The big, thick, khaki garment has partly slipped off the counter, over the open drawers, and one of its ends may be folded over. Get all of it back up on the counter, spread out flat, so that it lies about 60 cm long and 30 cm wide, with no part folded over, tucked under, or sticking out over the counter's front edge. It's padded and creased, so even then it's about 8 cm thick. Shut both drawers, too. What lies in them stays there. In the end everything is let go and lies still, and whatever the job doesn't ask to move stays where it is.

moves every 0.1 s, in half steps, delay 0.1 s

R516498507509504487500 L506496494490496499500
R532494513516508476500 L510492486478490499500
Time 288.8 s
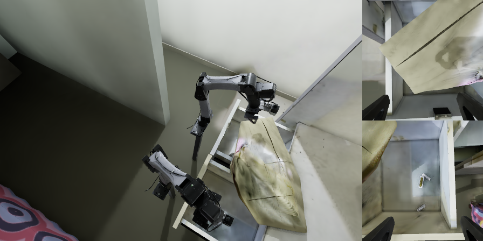C562 R539725258540588476448500414092 L609726377541588475448499414092

R542500526532514464500 L514494492467480500500
R548504536541518456500 L514494496456472502500
R548504546548520449500 L511494507448464504500
R546500551551522442500 L507488512443460503500
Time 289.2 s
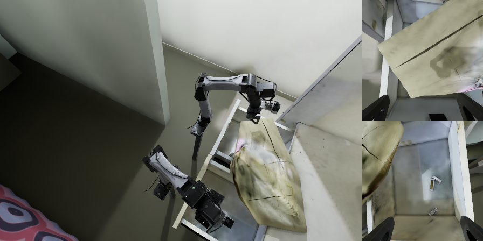C562 R544729261548586486444518419092 L612728378541586470458489410092

R546496551553524441500 L506486513442458501500
R548494550554524440500 L506488513442458501500
R549488545554522440500 L508488509441458499500
R550488542554522440500 L511488510441458499500
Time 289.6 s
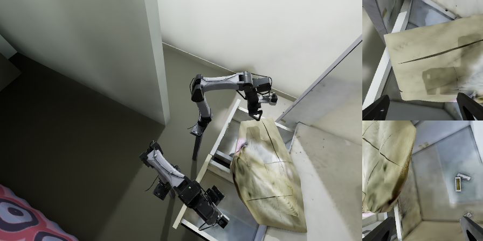C562 R548734269566576499442550436092 L613731383546580462482467407092

R550480535553524438500 L513486509441458499500
R551476529552524439500 L514484508442460498500
R560472524546528438500 L515492509442458498500
R568470521543532437500 L515498512443458496500
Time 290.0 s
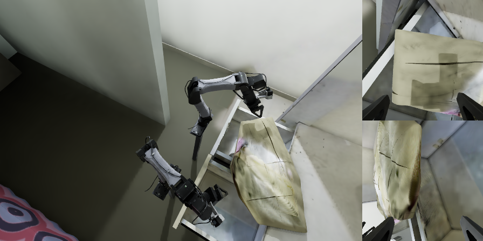C562 R553739274581558506448577463092 L615735388554572457506445416092

R577468532544530435500 L514508510444458497500
R582458536545528429500 L513510509446456496500
R576464535542526436500 L510512505452462495500
R567468531541522441500 L508512505457464496500
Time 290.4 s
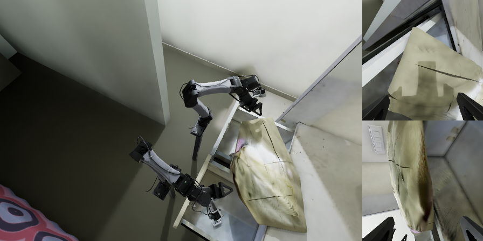C562 R563746283592538506463592490092 L615742391562565455527429435092

R547484530528512461500 L503508501472478496500
R531508528518502479500 L496506498482488497500
R518498514506500487500 L495494496490496495500
R511486507501502487500 L497486495491498494500
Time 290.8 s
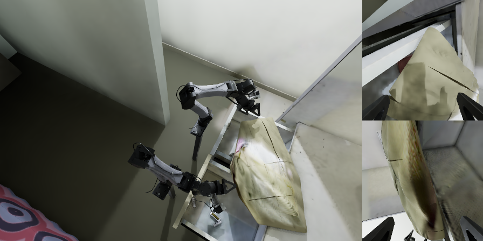C562 R569751289596526508473596506092 L615749392565562456538424447092

R507476500499502487500 L500478496493500493500
R506480501498502489500 L500478496495500492500
R504484502497500492500 L500480496495502492500
R504486502497500492500 L500480496495502492500
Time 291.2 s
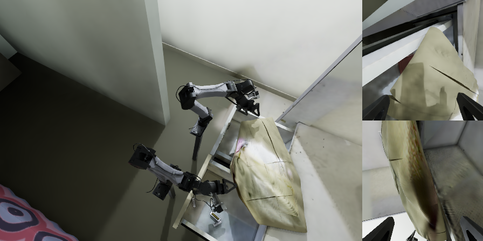C562 R570750290597524508476597507092 L615749392566562457538423448092

R501490502499500494500 L500482496496502493500
R501492502 L499488494495502496500
R501496502 L500494496
hold
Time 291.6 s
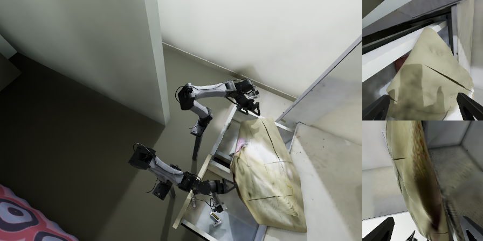C562 R570749290597521507478597507092 L614747392567559455536421450092

hold
hold
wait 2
R503494498498502497500 L507504507501490502500
R508486495499504494500 L513506513502482503500
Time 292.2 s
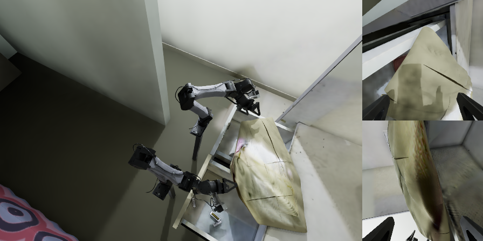C562 R570749290598521507479598506092 L615746392567558454535420451092

R515484493497504492500 L518512514501476506500
R522486493499504491500 L523520514503472508500
R526492496500502493500 L527526509501470509500
R527492497500502493500 L532532506500466507500
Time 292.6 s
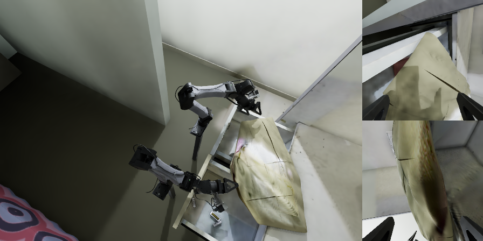C562 R572748290598518506482598506092 L617747392570559459541420455092

R527490497499502494500 L534534505499468498500
R529490498499502494500 L534536505499468491500
R529490498499500494500 L529530508498472482500
R528486496499500494500 L526516507499476472500
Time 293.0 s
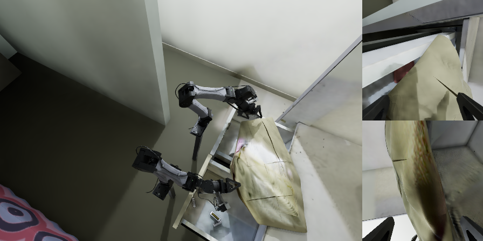C562 R576751291598518506481598507092 L619756390573559465548420463092

R528480496499500494500 L519502500499486468500
R528474496497500492500 L514496492498494463500
R531472497497502492500 L510490486498504463500
R532470494497502492500 L506486480498512463500
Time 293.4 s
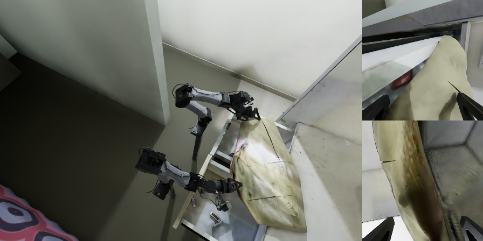C562 R578752291598519507481598507092 L619759389581548467537413467092

R532470494497502492500 L504484476499516468500
R533470493497502492500 L500482469497522469500
R533470496497500492500 L496484467498524471500
R533472496497500492500 L493484462496528472500
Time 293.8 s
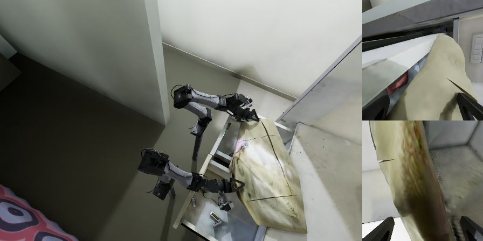C562 R581752291598519507481598507092 L619761387584540462528410467092

R533474496497500492500 L493480459495532477500
R532478499499500494500 L495478454495536484500
R532480499 L500474455493536485500
R531476497499500494500 L506472456493536485500
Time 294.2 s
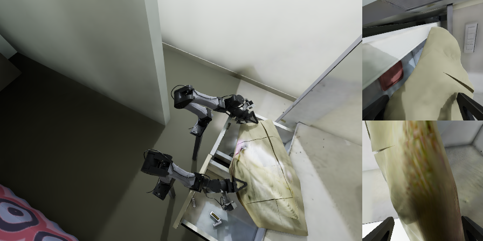C562 R584752292598518507482598507092 L617761382580533449519407469092

R533476496499500494500 L510468463494532483500
R533478496499500494500 L513466468494528480500
R529480498 L515476479499518484500
R526482500500498496500 L516486488501510490500
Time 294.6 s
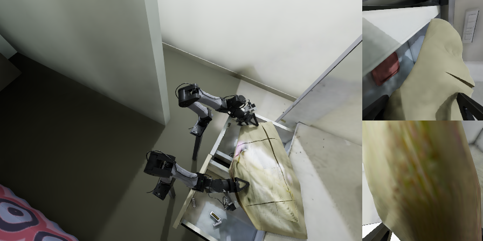C562 R587752292598518507482598507092 L618762379575530441516405472092

R521482499 L512486493503506489500
R518482498 L510484494503506489500
R515482498 L510482494503504489500
R515480498 L508484495504504491500
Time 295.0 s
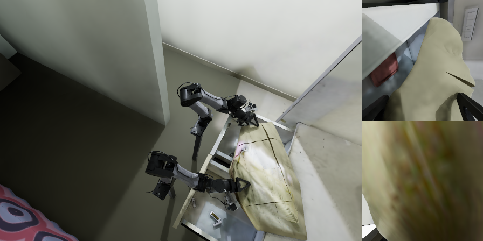C562 R588752292598518507482598507092 L619762378574529439515405472092

R515480498 L508484495504504491500
R515480498 L508484495504504491500
R512484500 L508484495504504491500
R507490500 L508486497502504492500
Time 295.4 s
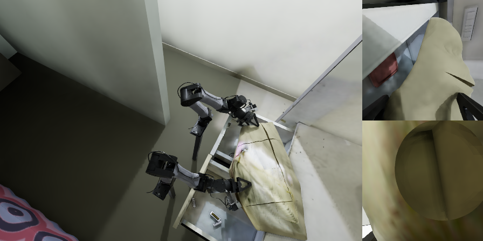C562 R589750292598516507483598507092 L619762378574529439513405472092

R503496501 L506486499503502493500
L506486499
L504488500
L503494501
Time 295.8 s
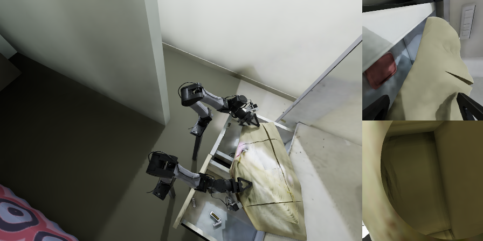C562 R590750291598516507484598507092 L620760378574527438510405470092

hold
hold
hold
R494502490501512502495
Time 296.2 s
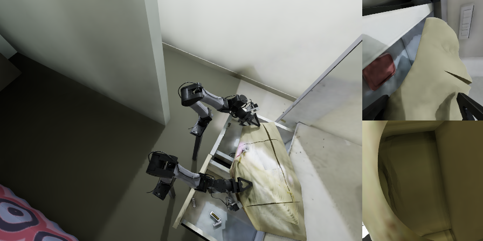C562 R590750291598516507484598507092 L620760378574527438510405470092

R487504480502522503495
R485502483502524503495 L499500498
R481500488501522502495 L499500498500502500500
R480498498500514500495 L496496493501506497500
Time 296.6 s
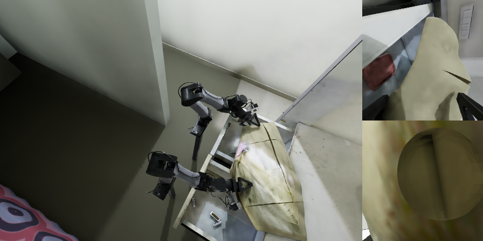C562 R590750291599516502483598507087 L620760378574527438510405470092

R482502504500506500495 L494494490501510494500
R482508504501502502495 L495488484501516490500
R482512504502500503495 L496480479501522487500
R482514504502500503495 L497472476496524486500
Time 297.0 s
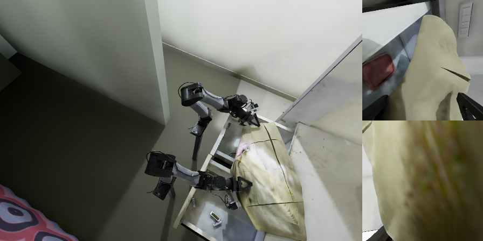C562 R590748291599515499485599507080 L620759377572526436507405469092

R482516504501500506495 L496464474489526486500
R480518503501502506495 L495460473484526486500
R482520504503500508495 L492458472483526487500
R482520504504500510495 L490452473478524488500
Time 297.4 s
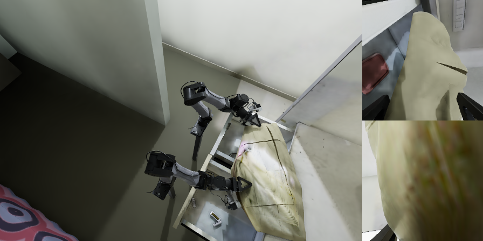C562 R590748290599515498485599507074 L621756375569521431500404470092

R480520506502500511495 L489452474476522489500
R481514507502500511495 L490456476475518494500
R483508506502500511495 L489460479475514497500
R485504507503498508495 L487470480476512503500
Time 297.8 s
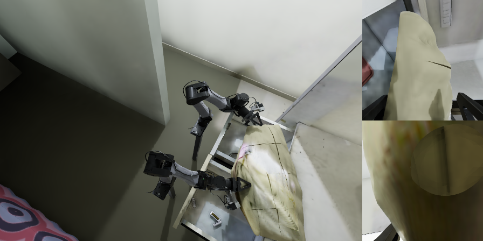C562 R588748290598518497482598508067 L621749373566509425490403480092

R491502508501496506495 L486478478478510507500
R495486510501496502495 L481496474483512511500
R497472511501494497495 L480512472489514512500
R499474513501492497495 L480518475491512513500
